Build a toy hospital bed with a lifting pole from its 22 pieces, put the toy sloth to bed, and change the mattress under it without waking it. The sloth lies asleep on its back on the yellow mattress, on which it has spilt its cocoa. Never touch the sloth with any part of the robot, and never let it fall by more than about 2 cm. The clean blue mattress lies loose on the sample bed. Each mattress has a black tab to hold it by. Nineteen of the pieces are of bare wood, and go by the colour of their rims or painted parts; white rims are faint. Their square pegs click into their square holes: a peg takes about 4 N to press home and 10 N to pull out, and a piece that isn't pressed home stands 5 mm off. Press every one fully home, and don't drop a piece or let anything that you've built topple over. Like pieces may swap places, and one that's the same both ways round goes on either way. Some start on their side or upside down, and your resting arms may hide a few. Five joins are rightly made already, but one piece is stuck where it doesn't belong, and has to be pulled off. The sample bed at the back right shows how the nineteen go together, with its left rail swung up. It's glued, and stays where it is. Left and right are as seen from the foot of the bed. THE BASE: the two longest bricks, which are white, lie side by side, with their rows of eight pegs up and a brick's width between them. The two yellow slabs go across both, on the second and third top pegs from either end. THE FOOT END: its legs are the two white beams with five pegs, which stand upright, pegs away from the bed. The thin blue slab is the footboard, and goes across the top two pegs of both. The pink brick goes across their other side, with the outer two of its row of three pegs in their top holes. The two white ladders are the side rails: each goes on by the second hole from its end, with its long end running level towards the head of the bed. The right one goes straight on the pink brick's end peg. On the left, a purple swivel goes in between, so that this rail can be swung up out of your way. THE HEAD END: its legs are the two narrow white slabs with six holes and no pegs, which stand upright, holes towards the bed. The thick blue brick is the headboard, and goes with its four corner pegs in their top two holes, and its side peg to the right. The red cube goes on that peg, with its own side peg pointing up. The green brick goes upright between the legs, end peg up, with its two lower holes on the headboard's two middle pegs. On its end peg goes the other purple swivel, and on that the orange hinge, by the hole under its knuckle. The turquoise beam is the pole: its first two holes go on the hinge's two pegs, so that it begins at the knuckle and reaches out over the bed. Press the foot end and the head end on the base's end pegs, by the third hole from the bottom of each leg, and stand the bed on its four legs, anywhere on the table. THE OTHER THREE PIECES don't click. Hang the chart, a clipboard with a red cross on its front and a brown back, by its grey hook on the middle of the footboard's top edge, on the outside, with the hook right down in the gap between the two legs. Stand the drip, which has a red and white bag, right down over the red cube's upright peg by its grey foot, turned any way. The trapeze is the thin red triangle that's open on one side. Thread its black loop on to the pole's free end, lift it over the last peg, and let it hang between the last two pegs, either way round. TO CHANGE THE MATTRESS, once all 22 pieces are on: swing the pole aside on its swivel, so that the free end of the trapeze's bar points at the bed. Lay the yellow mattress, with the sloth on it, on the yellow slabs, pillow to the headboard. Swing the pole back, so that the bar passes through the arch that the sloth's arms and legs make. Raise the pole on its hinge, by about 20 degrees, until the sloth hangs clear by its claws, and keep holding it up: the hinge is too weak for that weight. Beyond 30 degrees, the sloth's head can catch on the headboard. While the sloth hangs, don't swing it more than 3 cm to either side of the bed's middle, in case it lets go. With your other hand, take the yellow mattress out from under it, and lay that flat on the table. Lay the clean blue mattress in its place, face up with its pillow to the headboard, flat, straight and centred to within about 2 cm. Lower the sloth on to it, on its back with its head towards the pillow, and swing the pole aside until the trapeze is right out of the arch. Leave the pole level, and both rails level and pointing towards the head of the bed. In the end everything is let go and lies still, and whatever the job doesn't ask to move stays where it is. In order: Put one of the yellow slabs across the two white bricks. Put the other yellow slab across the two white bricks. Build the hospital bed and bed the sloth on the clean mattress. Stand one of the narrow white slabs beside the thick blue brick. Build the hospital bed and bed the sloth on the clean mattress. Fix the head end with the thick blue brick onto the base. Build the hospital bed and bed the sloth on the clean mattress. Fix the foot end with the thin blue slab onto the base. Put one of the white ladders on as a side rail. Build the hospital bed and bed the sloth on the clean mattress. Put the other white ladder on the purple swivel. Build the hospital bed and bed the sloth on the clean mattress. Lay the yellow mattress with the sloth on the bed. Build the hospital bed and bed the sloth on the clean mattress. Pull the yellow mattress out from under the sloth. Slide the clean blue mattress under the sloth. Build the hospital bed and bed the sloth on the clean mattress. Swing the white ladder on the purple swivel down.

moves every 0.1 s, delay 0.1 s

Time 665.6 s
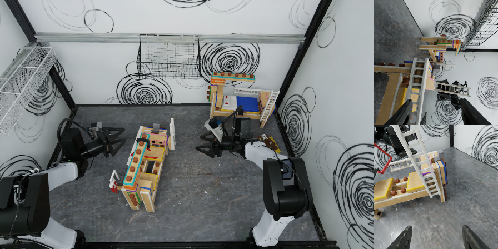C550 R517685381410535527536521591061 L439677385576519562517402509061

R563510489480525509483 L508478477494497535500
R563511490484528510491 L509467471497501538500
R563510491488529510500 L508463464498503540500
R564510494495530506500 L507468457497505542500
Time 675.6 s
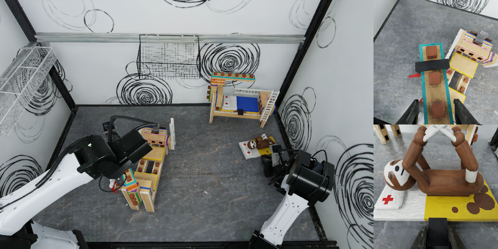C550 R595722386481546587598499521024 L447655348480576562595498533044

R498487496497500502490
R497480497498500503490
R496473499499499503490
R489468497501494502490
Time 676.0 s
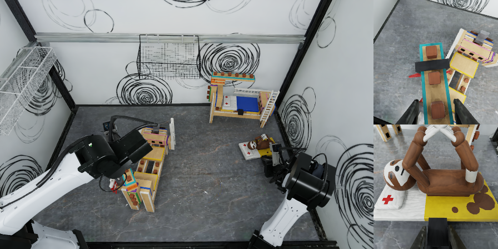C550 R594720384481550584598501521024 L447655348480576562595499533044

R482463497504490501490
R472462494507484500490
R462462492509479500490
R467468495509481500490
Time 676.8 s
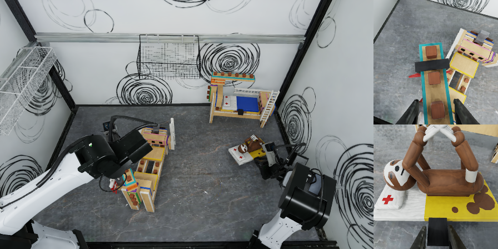C550 R581712377464555575591503541024 L447655348480576562595499533044

R457471486509477503490
R461474487509480504490
R459473485508478504490
R457473484508478505490
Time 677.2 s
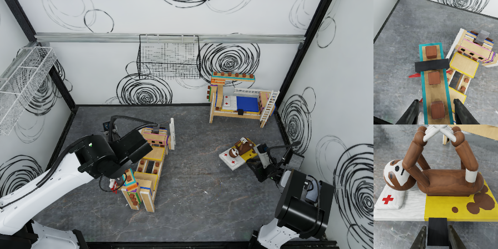C550 R571708372452554569583503556024 L446655348480576562595499533044

R462474486508480505490
R460471487509479505490
R459470486509478506490
R464470490509481506490
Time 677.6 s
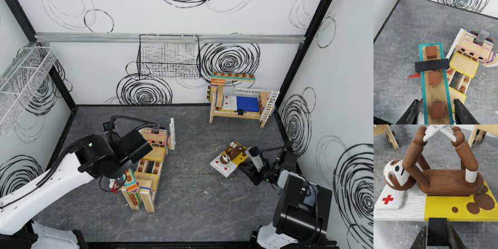C550 R560707366441555558572504569024 L446655348480576562595499533044

R462467490510480507490
R460467490510480507490
R465468492509482507490
R462467491509481508490
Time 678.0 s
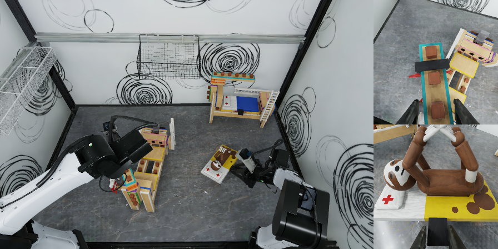C550 R550704362431555547558504581024 L446655348480576562595499533044

R461467490508481508490
R465469492508483508490
R462467491508482509490
R460467490507482509490
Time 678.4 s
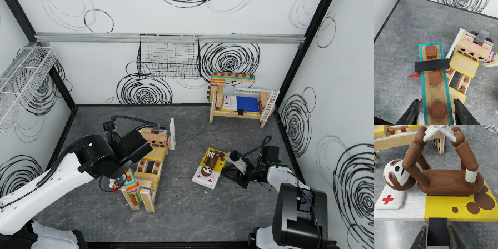C550 R540701357424555535544503590024 L446655348480576562595499533044

R465468493507484509490
R465468493507485510490
R468469495506487510490
R468469496506487510490
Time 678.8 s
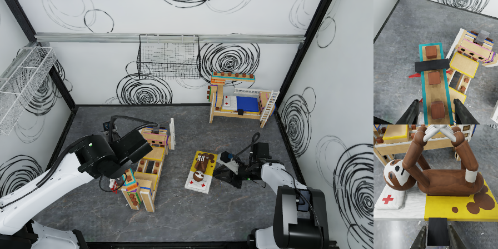C550 R531699354420555523530503595024 L446655348480576562595499533044

R470470497506489510490
R474471500506492510490
R477473501505493510490
R479473503506495510490
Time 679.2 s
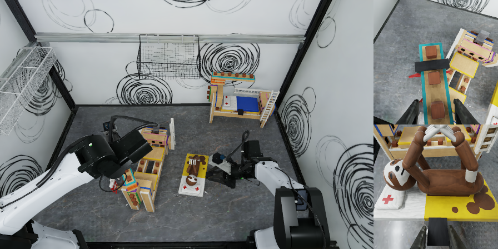C550 R523697351418555515519502598024 L446655348480576562595499533044

R483473506506496510490
R484474507506497510490
R484475507505498510490
R483475507505498510490
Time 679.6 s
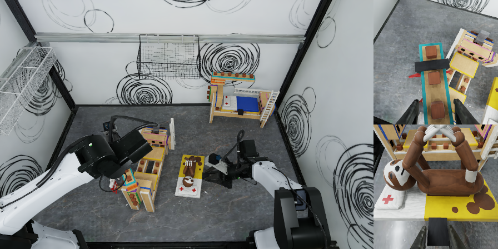C550 R520697350417555513516502599024 L446655348480576562595499533044

R484476507505498510490
R487477507505498509490
R490478507505499509490
R492478506505499509490
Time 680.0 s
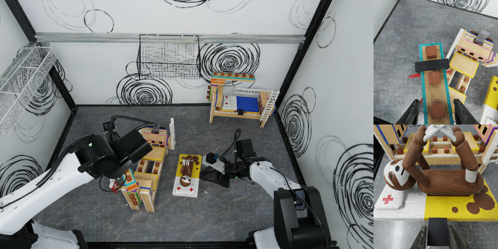C550 R518696351416554512516502599024 L446655348480576562595499533044

R492479506505499509490
R493479505505498508490
R493479504505498508490
R493479504505498508490
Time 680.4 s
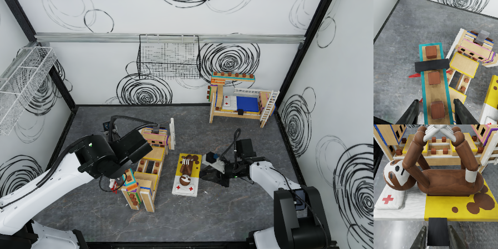C550 R517696351416553513516502599024 L446655348480576562595499532044

R493479504505498508490
R493480504505498508490
R493480504505498508490
R493479504505498508490
R493479504505498508490
R493479504505498508490
R493480504505498508490
R493479504505498508490
R493481504504498508490
R493482503504498508490
R493482503504498508490
R493482503504498508490
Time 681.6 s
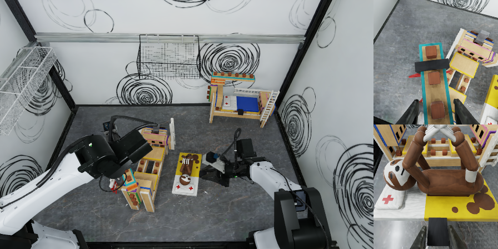C550 R517695352416553513516501599024 L446655348480576562595499532044

R493483502503498508490
R493483502503498508490
R493483502503498508490
R493483502503498508490
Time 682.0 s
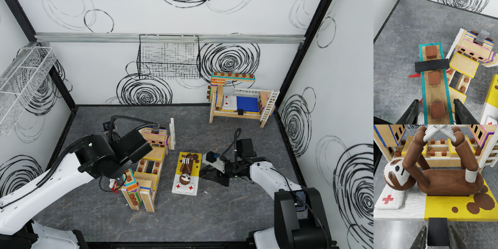C550 R517695352416553514517501599024 L446655348480576562595499532044

R493483501503497508490
R493483501503497508490
R493484501503497508490
R493484501503497508490
R493484501503497508490
R493483501503497508490
R493483501503497508490
R494484501503498507490
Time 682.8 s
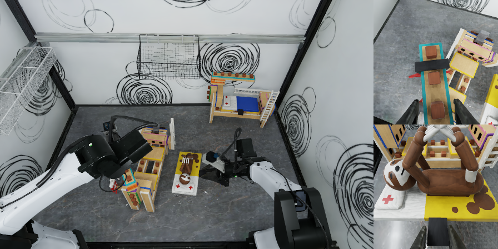C550 R517694352416552514517501599024 L446655348480576562595499532044

R494485501503498506490
R495486501503498506490
R495487501502498506490
R495487501502498506490
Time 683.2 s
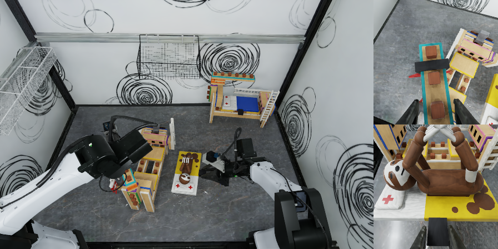C550 R517694352415551514516500599024 L446655348480576562595499532044

R495487501502498506490
R495487501502498506490
R495487501502498506490
R495487501502498506490
R495488502502498505490
R497490502502499504490
R498493502
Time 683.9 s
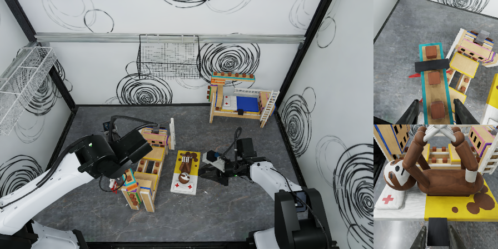C550 R516692352413548513515500599024 L446655348480576562595499532044

R499496501
R499498501
hold
hold
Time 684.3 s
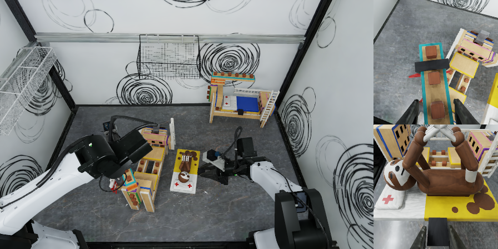C550 R516691352413547513515499599024 L446655348480576562595499532044

hold
hold
R497498502501501502490
R495497504501501504490
R492498504501501504490
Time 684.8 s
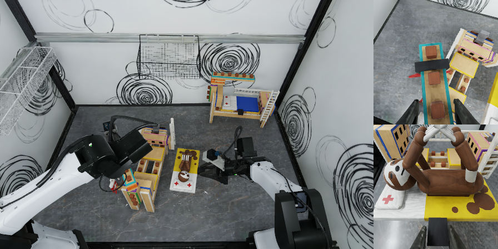C550 R515690353412546514515498599024 L446655348480576562595499532044

R490502502499502502490
R487505501
R486506501
R487506503
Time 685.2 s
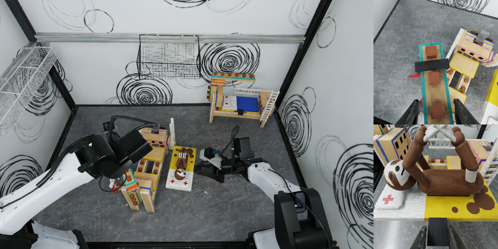C550 R511688354410542514514499599024 L446655348480576562595499532044

R490508505499503498490
R494511506500503497490
R496512507500504496490
R496514508499504495490
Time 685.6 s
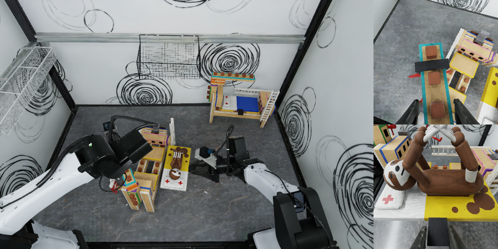C550 R507687353409540512513499599024 L446655348480576562595499532044

R496516509498504495490
R496516509498504495490
R496514509499504495490
R498511509501504496490
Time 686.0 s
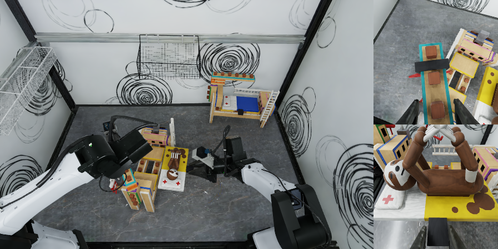C550 R504688353409540511512501599024 L446655348480576562595499532044

R501510509501504496490
R503510510501504496490
R503511509501504496490
R503511509501504496490
